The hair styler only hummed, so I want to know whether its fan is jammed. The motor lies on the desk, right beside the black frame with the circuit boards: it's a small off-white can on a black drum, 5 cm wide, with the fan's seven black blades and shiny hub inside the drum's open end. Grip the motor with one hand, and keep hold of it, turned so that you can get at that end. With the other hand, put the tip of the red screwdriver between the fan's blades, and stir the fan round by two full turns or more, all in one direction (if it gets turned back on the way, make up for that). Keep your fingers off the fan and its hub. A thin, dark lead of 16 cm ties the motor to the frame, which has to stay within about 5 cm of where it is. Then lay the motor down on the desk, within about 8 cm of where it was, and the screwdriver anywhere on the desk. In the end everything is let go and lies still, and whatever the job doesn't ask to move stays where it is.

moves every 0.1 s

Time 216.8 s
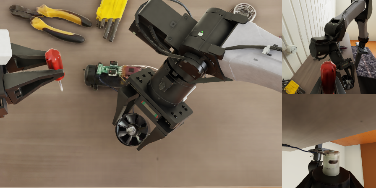C573 R489693293447570453569504428053 L469650310596515522522503402019

R516525498529490467490 L487547500486497542490
R522525501529487469490 L485556495485500545490
R529523504527482474490 L483567490483501548490
R532519506526476478490 L479568487484502548490
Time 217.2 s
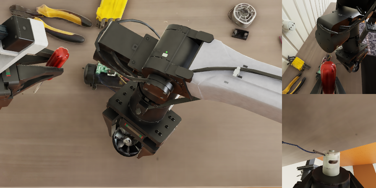C573 R489698291469589467579505439053 L467660312581554522524503403019

R534516509523469484490 L474565485485502547490
R535513510521464487490 L471561485487502546490
R535511512520459490490 L467560486487501546490
R533510513519457492490 L464559486488501545490
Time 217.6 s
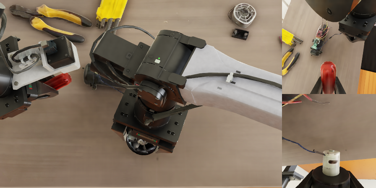C573 R495701293483595475595509468053 L461678309550586513522502402019

R532509514518455493490 L459558487488501545490
R533510515517454493490 L456556487489501544490
R532507517517453493490 L460553489490501537490
R531503521518453494490 L464551489492501531490
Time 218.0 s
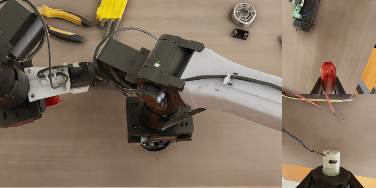C573 R501706295493598482599509511053 L452694308513599505521502402019

R527500523518455495490 L473548490494501521490
R524497525518458496490 L480550489494501514490
R516495525516466499490 L488544492495500508490
R511494524515473501490 L495537496497500504490
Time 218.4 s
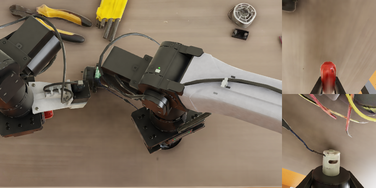C573 R506710297501599488588505547053 L447706306500600501520501402019

R508496522513483501490 L497530497
R507500520512490500490 L497526495
R506501518511495500490 L496521493497500502490
R506502517510497499490 L496518492497500502490
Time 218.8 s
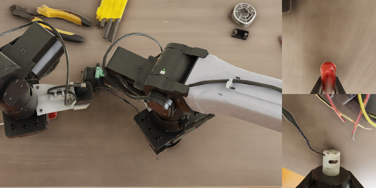C573 R507711297500600490583505556053 L447711307501600503520503402019

R506501517509498498490 L496515491496500502490
R506501517509499498490 L495513490495500502490
R506501517509499498490 L494512490495500503490
R507501515508499497490 L493512489494500503490
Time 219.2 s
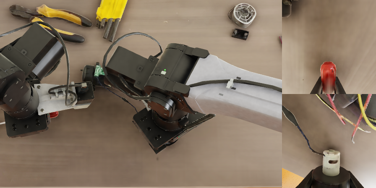C573 R506711298499600491582506557053 L448711308502600504520504402019

R508501515508499497490 L493512489494500503490
R509501514508500497490 L493512489494500503490
R508501513507500497490 L493510490495500503490
R507500511506501497490 L496505493497500502490
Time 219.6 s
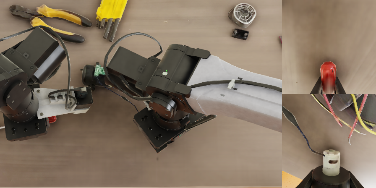C573 R507711299499600495581504558053 L446714306499600501520501402019

R506500510505501497490 L498502496
R505500508504501498490 L499501497
R504500505503501498490 L499501497
R503499502 L499500498
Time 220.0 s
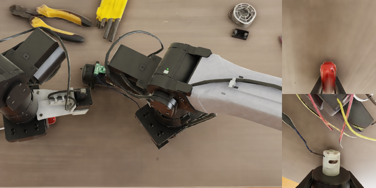C573 R507711302500600498582501558053 L446714306499600500520501402019

R502499500
hold
hold
hold
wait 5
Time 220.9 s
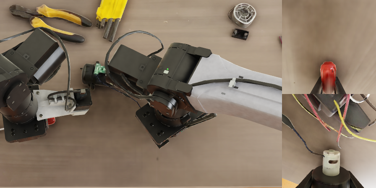C573 R508711302501600499582500558053 L446714305498600500520500402019

hold
hold
hold
hold
R501499499499500500522 L501500500500500499529
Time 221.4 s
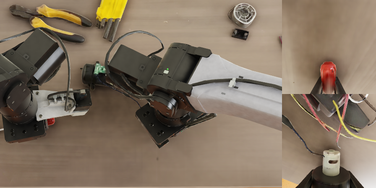C573 R508711302501600500582499557054 L446714305498600500520500402021

R501499499499500500522 L501500500500500499529
R501499499499500500520 L501500500500500499523
hold
hold
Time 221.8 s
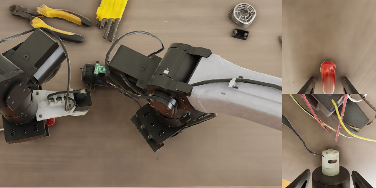C573 R508711302502600500582499557074 L446714305498600500520500402046

hold
R500493499 L501494501
R499488499 L501488501
R499472499 L501472501
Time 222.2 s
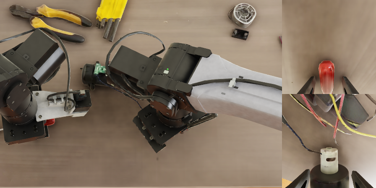C573 R509711302503600499582498557074 L446714305498600499520499402046

R496455501 L502456502
R494445502501500503500 L502446503
R495443501501500503500 L500445501
R500455498 L497458497
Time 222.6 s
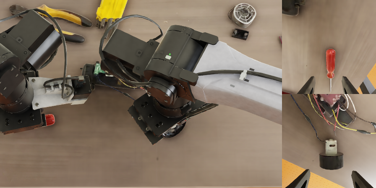C573 R507698303502600500582499557074 L447701307499600501520501402046

R502466497 L495470495
R503479497 L495481495
R501486498 L497486497
R498489499 L499488500
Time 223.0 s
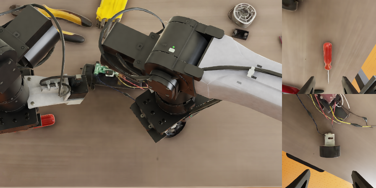C573 R509694302504600498582498557074 L446698305497600497520498402046

R496490500 L501488502
R495490501501500503500 L501488503503500498500
R494490501501500504500 L502488503503500498500
R495491501501500503500 L502490503503500498500
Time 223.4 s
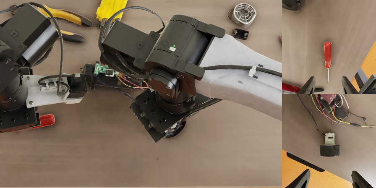C573 R509693302504600499582498557074 L446695305498600498520499402046

R496494500 L501494502
R497495500
R499497499
R500499498
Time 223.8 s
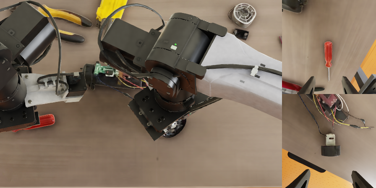C573 R508691302502600499582499557074 L446694305499600499520500402046

hold
hold
hold
R500502499
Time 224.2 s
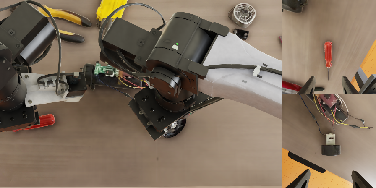C573 R508691303502600500582499557074 L446694305499600499520500402046

R500502499
R500502499
hold
hold
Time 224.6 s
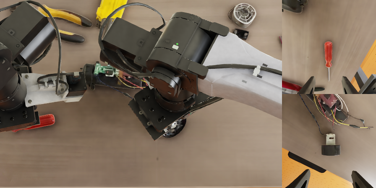C573 R508691303502600500582499557074 L446694305499600499520500402046

hold
hold
hold
hold
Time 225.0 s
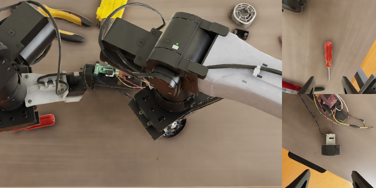C573 R508691303502600500582499557074 L446694305499600499520500402046

hold
hold
hold
hold
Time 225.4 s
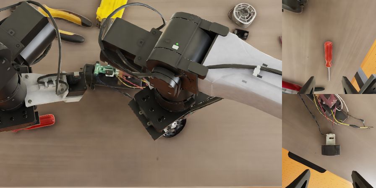C573 R508691303502600500582499557074 L446694305499600499520500402046

done
